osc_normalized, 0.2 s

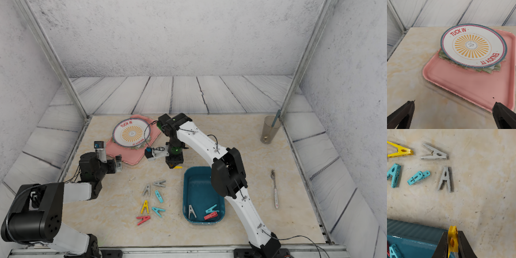R 332 36 113, -11 21 -97, 99 14 -8, 14. L 390 326 89, 89 5 -45, 4 -100 -2, 93. Camera -153 -57 875, 67 0 -74, -1 -100 0

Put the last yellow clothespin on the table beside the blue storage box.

[0.056, 0.050, -0.292, -0.014, -0.016, -0.092, 1.00, 0.000, 0.000, 0.000, 0.000, 0.000, 0.000, -1.00]
